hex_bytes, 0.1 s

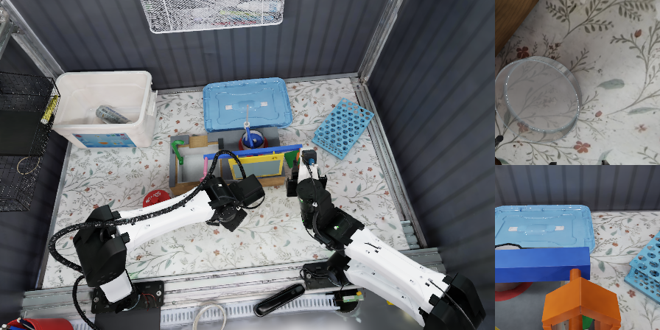R 130 735 385, -8 30 95, 100 0 8, 25. L -80 834 273, -5 98 22, 76 18 -62, 24. Camera 923, -2 89 46, 100 2 0

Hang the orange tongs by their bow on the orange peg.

800800800800800800C7B800800800800800800BCF
